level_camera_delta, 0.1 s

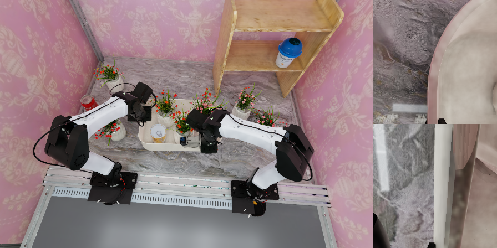R 95 805 333, -3 100 6, -2 -6 100, 5. L -191 811 483, 2 95 31, 100 -2 2, 5. Camera 902, 1 87 49, 100 -1 0

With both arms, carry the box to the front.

R507491494519506497495 L513491496509503499495
